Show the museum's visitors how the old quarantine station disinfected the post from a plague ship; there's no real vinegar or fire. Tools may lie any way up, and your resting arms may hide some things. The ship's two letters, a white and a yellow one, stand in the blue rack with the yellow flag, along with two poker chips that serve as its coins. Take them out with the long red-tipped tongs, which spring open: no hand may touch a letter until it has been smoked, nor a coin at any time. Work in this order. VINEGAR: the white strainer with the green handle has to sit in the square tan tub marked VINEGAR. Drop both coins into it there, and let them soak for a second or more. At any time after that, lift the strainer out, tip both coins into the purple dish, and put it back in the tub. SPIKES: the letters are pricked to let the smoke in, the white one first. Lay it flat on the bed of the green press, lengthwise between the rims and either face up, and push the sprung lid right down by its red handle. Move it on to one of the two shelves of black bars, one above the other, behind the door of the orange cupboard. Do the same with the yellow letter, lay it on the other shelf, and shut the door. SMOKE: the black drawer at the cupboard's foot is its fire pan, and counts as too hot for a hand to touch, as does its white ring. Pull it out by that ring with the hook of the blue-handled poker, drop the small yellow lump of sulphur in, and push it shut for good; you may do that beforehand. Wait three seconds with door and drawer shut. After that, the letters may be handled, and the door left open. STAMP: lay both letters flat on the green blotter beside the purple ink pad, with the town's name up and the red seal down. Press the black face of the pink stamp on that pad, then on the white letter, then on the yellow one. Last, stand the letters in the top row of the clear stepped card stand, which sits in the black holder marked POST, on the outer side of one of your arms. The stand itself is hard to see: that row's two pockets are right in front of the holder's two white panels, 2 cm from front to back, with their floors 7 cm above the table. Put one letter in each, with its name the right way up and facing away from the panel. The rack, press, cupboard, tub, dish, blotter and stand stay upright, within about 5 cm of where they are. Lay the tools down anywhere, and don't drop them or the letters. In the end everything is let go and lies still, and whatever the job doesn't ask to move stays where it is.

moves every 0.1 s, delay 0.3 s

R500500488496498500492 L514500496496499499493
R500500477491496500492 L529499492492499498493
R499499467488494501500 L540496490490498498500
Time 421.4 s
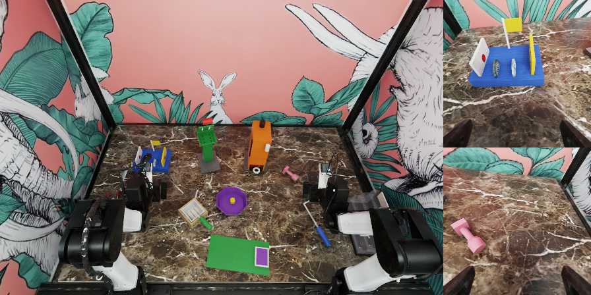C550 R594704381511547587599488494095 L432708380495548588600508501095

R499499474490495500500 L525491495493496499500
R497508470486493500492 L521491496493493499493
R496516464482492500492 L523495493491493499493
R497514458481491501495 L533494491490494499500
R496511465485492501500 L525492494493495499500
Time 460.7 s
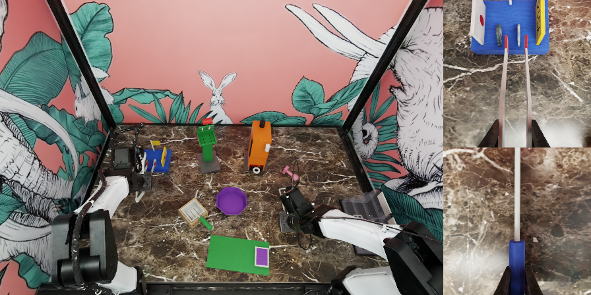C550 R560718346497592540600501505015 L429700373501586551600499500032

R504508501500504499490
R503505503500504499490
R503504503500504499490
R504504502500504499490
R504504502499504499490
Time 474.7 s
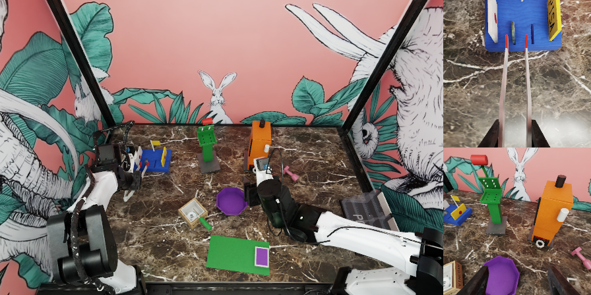C550 R525666361475538589596501527064 L421698372504588548600498496032

R507505497 L498497507503498502500
R507505497 L498497507503498502500
R507505497 L498497506503498502500
R506505497 L499497505502498502500
R504504498 L499498503
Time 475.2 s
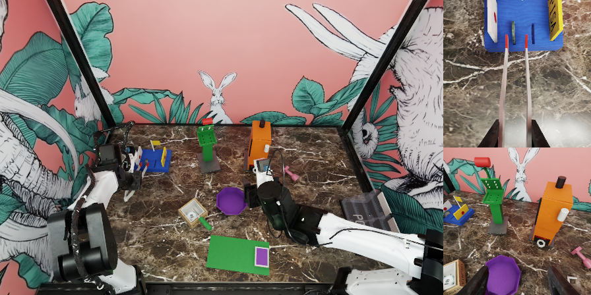C550 R524666360474537589596501527064 L421699372504588548600498496032

R502502499 L499499502
hold
hold
hold
hold
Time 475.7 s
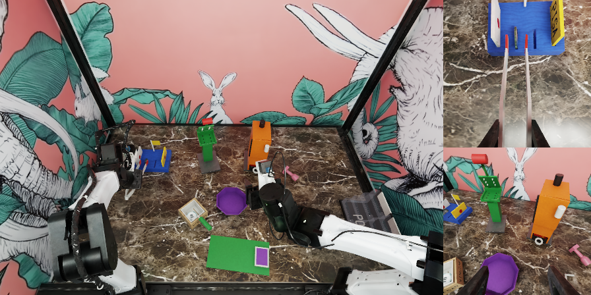C550 R526667359475538589596501527064 L421699374501587549600500498032

hold
R504504514501498500500 L500503504
R509509527501497500500 L500506508
R509510534502495501500 L500508510501500501500
R508510536502494501500 L500506512
R506510535502493500500 L500504514
R507508534502494500500 L500505513
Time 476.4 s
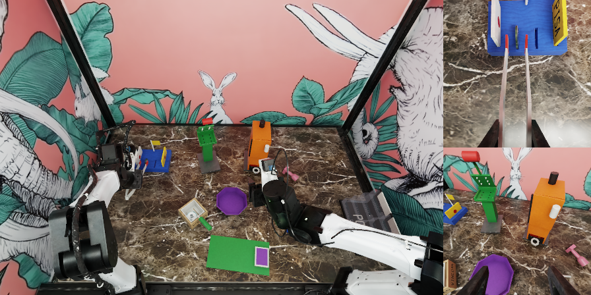C550 R530668364477538590597500525064 L420701375501587549600500498032

R507505537503494501500 L499505512
R506502539503495501500 L499502512
R503498535504495502500 L499499511
R495494530503495502500 L499497511
R488486528504495503500 L499496512
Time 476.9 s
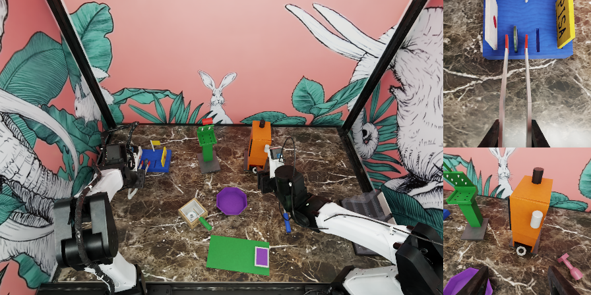C550 R540675379479540589597500523064 L421705378500588548600501498032

R486482523505496503500 L499495511
R489484516505496503500 L499494510
R491487511504496502500 L499493508
R492488510504497502500 L499492507
R492488510504497502500 L498492507502500501477
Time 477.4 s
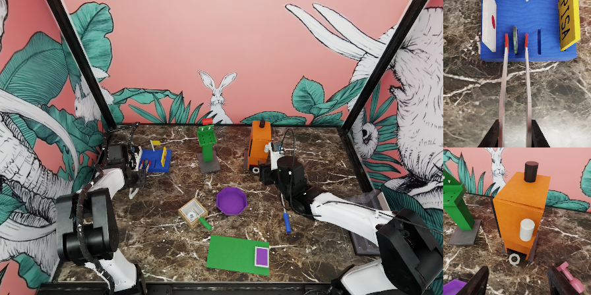C550 R540677385479541589597500524064 L421707379500587548600501498032

R492488510504497502500 L498492507502500501477
R493489508504497502500 L499494506502500501488
R496492505503498501500 L499494506502500501489
R498495502 L499495506502500501489
R499498501 L499495505502500500489
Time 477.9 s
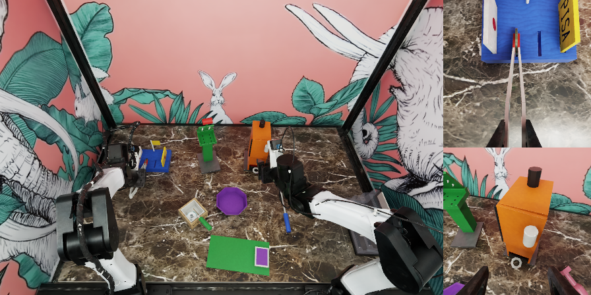C550 R539675387476539589597501526064 L421706380500588548600501498021

L499496505
L499496505
L499496505
L499496505
L499496504
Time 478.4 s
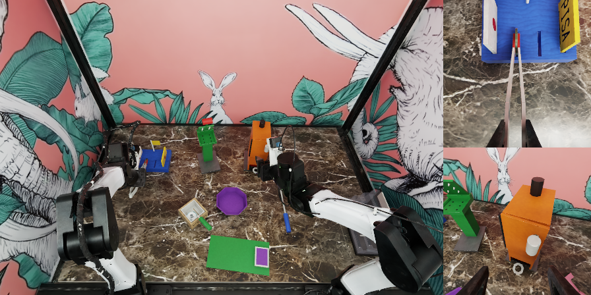C550 R538674388475537589596501527064 L421706380500588548600501498020

L499497504
L500486500
L501474497
L502467496
L502465491
L504470475495501499490
L505478462491502497490
L515490449487505495490
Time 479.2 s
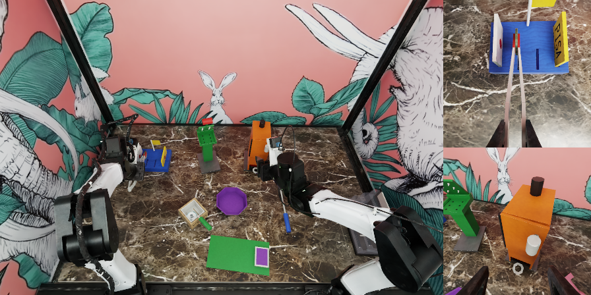C550 R538674388475537589596501527064 L420698385499584554600502498020

L524497442486508493490
L529504439485510492490
L534511437484512491490
L538517435482513491490
L540519434482514490490
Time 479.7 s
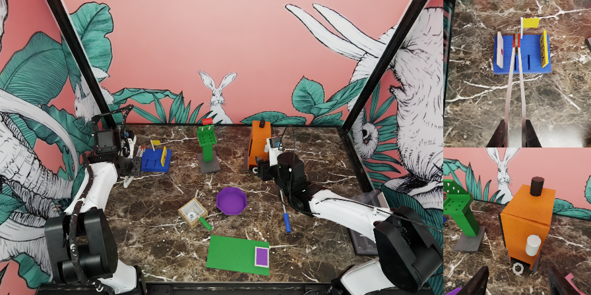C550 R538674388475537589596501527064 L423684379502582557600501495020

L533519445484512492490
L532517444484512492490
L533517443484512491490
L538516437483514490490
L530516445485511492490
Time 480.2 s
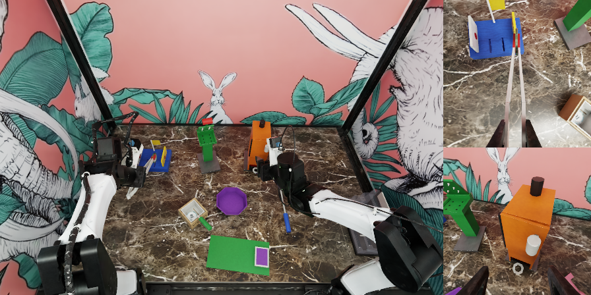C550 R538674388475537589596501527064 L432681366515584551598493484020

L530515444485511492490
L532516442484512491490
L536516436483513490490
L528516445484511492490
L529515445484511492490
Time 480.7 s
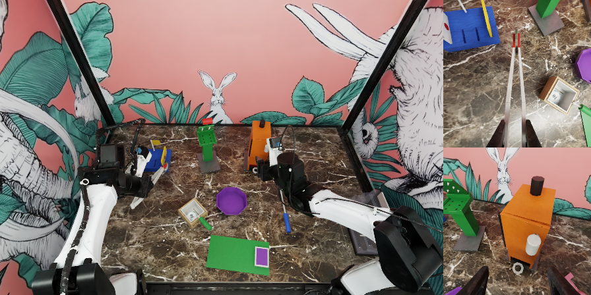C550 R538674388475537589596500527064 L442680355526585546595486473020

L531515443484512492490
L534514440484513491490
L530519443485512492490
L525524449485509493490
L518527457485506494490
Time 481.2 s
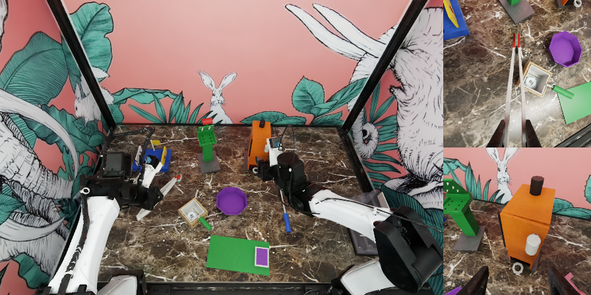C550 R538674388475537589596500527064 L452678344538584539589478461020

L510529465485503496490
L505529472486502497490
L503530475486502498490
L503527477487502499490
L502526478488501499490
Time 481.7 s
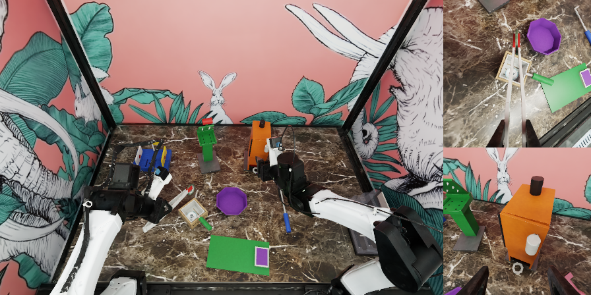C550 R538674388475537589596500527064 L459680336545583533584472454020

L502526478488501499490
L502527478488501499490
L502526478488501499490
L502523478488501499490
L502521477488501499490
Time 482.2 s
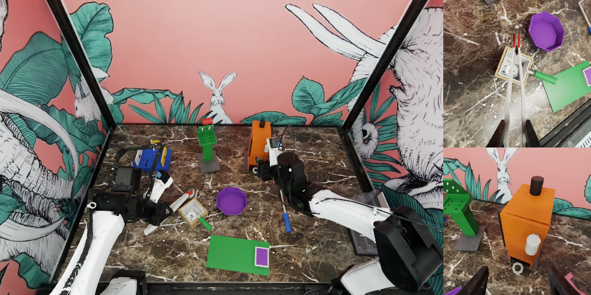C550 R538674388475537589596500527064 L459685335545583532584471455020

L502519477488502499490
L502519476488502499490
L502519476488502499490
L502519476488502499490
L501515478489502499490
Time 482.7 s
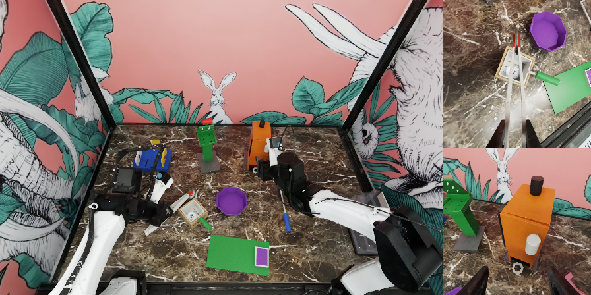C550 R538674388475537589596500527064 L459686336545583532584471455020

L501510482492501500490
L501505487494501500490
L500503492496501500490
L500501495
hold
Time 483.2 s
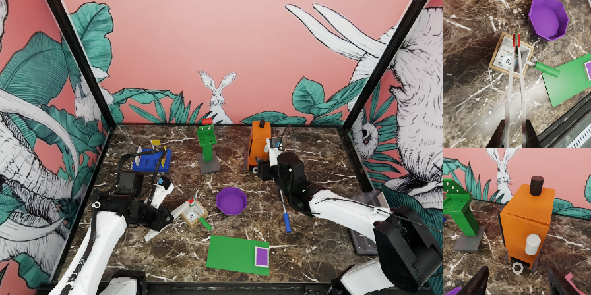C550 R538674388475537589596500527064 L459690331546586524584467457020

hold
hold
hold
hold
hold
